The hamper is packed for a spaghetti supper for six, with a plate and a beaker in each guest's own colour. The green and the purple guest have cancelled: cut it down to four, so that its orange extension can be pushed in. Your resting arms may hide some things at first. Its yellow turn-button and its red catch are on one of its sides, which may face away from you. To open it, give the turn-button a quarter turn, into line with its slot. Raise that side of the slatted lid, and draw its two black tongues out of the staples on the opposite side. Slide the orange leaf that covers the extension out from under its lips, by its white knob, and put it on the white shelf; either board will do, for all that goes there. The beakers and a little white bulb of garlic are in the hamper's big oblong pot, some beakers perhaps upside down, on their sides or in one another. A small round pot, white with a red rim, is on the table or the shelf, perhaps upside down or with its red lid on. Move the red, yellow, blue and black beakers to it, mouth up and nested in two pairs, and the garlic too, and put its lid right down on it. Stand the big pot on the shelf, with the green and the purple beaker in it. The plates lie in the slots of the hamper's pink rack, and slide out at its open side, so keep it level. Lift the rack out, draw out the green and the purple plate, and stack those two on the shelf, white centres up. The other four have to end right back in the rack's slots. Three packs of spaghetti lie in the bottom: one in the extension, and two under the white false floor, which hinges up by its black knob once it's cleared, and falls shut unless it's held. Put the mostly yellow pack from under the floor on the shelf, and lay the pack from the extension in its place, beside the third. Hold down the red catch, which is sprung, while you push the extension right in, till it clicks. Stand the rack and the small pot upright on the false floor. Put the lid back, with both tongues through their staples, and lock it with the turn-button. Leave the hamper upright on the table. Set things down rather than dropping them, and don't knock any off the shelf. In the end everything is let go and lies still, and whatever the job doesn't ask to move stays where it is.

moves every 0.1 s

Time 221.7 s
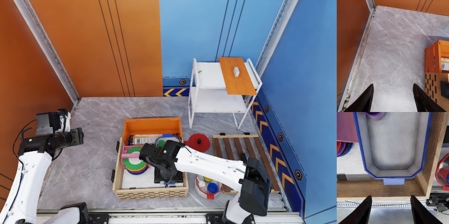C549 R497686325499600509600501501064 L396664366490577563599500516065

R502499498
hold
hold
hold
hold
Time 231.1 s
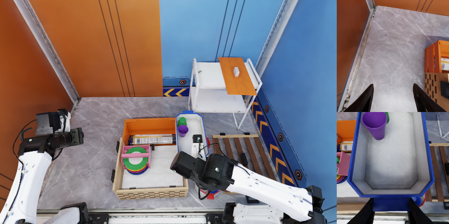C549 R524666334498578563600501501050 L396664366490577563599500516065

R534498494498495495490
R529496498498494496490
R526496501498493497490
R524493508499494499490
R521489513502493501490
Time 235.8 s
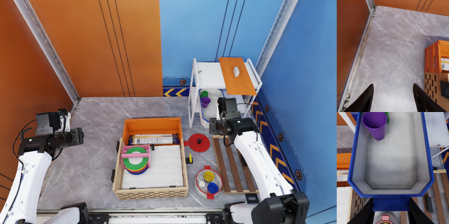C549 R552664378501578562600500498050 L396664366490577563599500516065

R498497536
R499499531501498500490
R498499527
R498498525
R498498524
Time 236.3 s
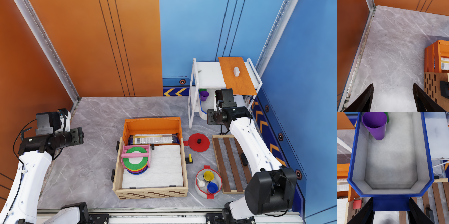C549 R552665389502579562600500497050 L396664366490577563599500516065

R498498523
R498500520503499501490
R498502517504499501490
R498506509502499501490
R498509505
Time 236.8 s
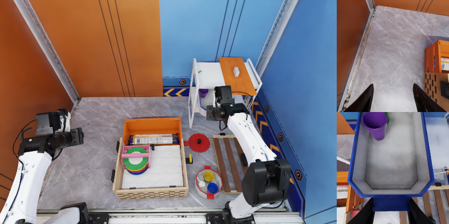C549 R552666396501577564600500498050 L396664366490577563599500516065

R498511501
R498516499498499500490
R499519496496499500490
R499518496496499500490
R499519495496499500490
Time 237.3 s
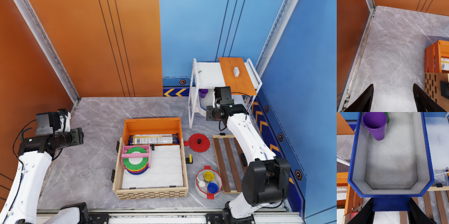C549 R552667397501577564600500497050 L396664366490577563599500516065

R499520494496499500490
R499519494496499500490
R499516495496499500490
R498512496497499500490
R498511496
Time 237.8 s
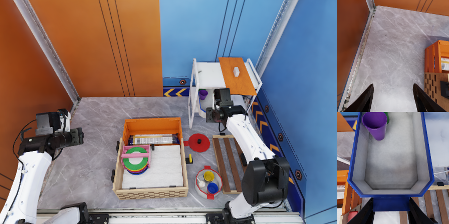C549 R552670396502578562600500497050 L396664366490577563599500516065

R498511496
R498511496
R498510496
R499507497
R499503499
hold
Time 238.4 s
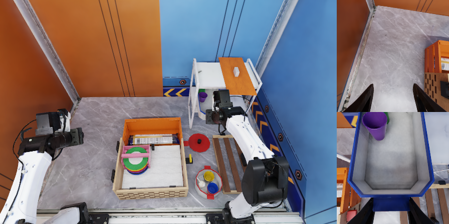C549 R552672395501579561600500498050 L396664366490577563599500516065

hold
hold
hold
R500500500500500500523
R500500500500500500523
R500500500500500500521
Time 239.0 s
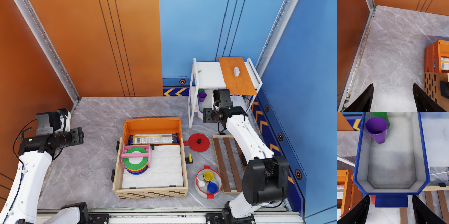C549 R552671397501578563600501498071 L396664366490577563599500516065

R501504495
R501506493496500500500
R501506493496500500500
R500506493496500500500
R500502486497500500500 L509502499500507500495
R500499480498500500500 L518503499500514500495
R500496476500499500500 L527505497499521500495
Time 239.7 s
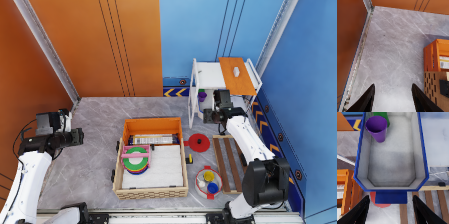C549 R552671395501578563600501498072 L398664366493577563599500511060

R501493474 L534507494499526500495
R500493477501499501500 L538509492499528501495
R500495480501499500500 L539511490498529501495
R499499482 L539514489498529501495
R499499483500499500500 L538515489497529501495
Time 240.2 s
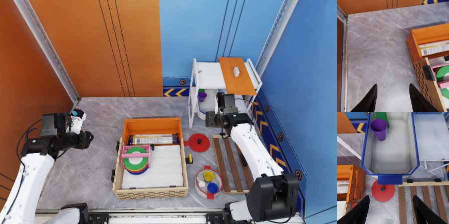C549 R553667389500575566600501498072 L409664365511576564598501482052

R498500485 L537516488497529501495
R498500485 L537515488497529501495
R497501487500499500500 L537517488497529501495
R497502487 L538519488496529501495
R498504489 L537520488496529501495
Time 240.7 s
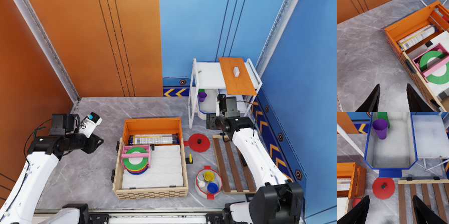C549 R553665385500574568600501499072 L424667362531577555585504447043

R498502493 L537519488496528500500
R499504494 L536517487496528500500
R499505495 L536515486496528500500
R499505495 L536514486496529500500
R498504495 L536511487497529500500
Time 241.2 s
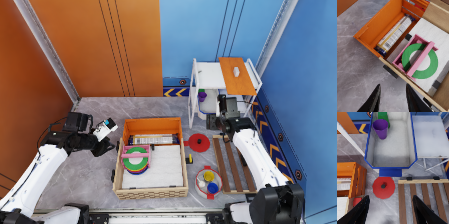C549 R553665384500574568600501499072 L437672359545580539562502422041

R498503495 L536507488498529500500
R499502497 L535505487499528499500
R500501498 L532505488498526499500
L530507488498525500500
L527507489498522500500
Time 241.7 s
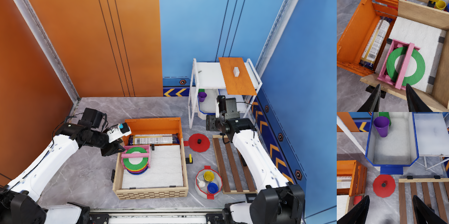C549 R552665383499574567600501500072 L449675357553582522534503406041

L524507489498521500500
L521505490498518500500
L519504491497516500500
L514504491497512499500
L512504491497510499500
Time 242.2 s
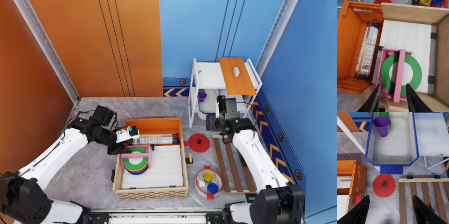C549 R552665383499574567600501500072 L455676356555583512516504401041

L511504491497510499500
L511503491496509498500
L511503491496509498500
L510504491496508498500
L509503490496507499500
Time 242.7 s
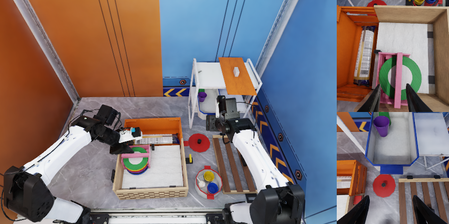C549 R552665383499574567600501500072 L458677356555583508509504400041

L509503491496506499500
L510502491495505499500
L508502492495504498500
L505503492495503498500
L503503491495503498500
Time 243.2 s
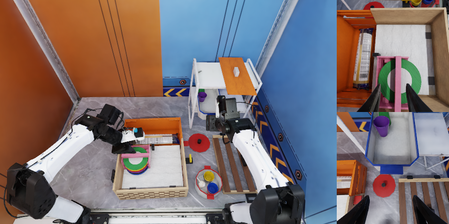C549 R552665383499574567600501500072 L460677356556583506505504400041

L503503491495502499500
L502503492495502499500
L502503492495502499500
L502502493496502499500
L502500495
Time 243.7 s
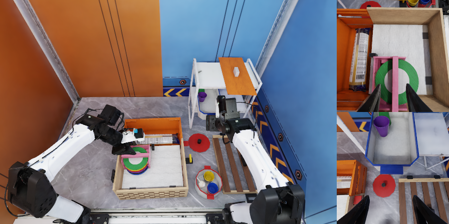C549 R552665383499574567600501500072 L461678355556583502504500400041

L501500497
hold
hold
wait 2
L502506504502500499500
L504511508505500498500
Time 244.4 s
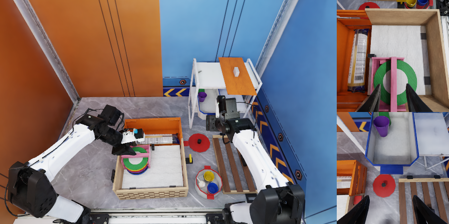C549 R552665383499574567600501500072 L461678354557582501503499400041

L503516507504500498500
L501521504
L501519502
L501518502
L500517501
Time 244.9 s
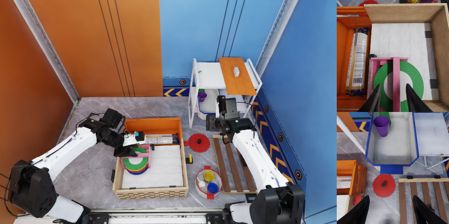C549 R552665383499574567600501500072 L462683355558582503502502400041

L500516500501500500500
L500512500
L500511500
L499513499499499501500
L498513498
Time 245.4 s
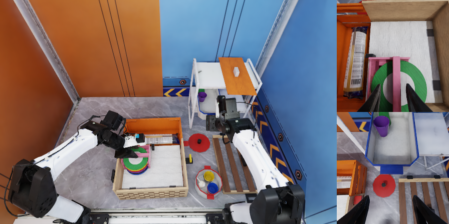C549 R552665383499574567600501500072 L462686355558582503502502400041

L498513497
L497513495498499501500
L497512495
L497509496
L498507498
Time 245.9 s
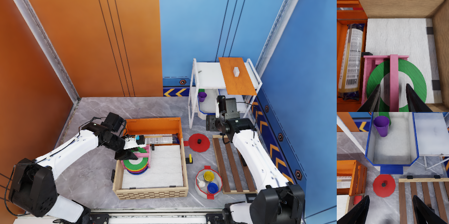C549 R552665383499574567600501500072 L462688354557582501502500400041

L498506499
L498506498
L498506498
L498505499
hold
hold
